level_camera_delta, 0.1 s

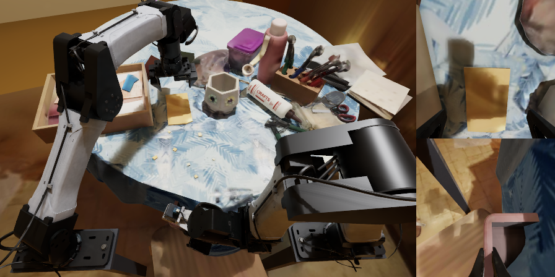R -50 614 137, -66 73 21, 30 0 95, 10. L -98 481 550, -3 99 17, 98 0 19, 95. Camera 558, 2 82 58, 100 -2 0

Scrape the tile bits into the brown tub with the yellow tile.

R494493501501500503490
